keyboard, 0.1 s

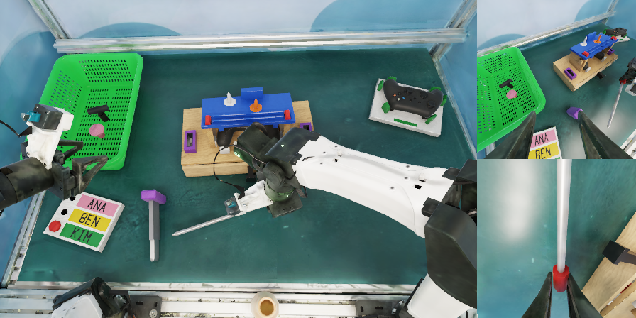R 52 649 233, -4 100 5, -32 -6 94, 19. L -302 471 269, 43 57 70, 85 0 -53, 59. Camera 708, -4 88 47, 100 5 0

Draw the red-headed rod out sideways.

R> f4 x14
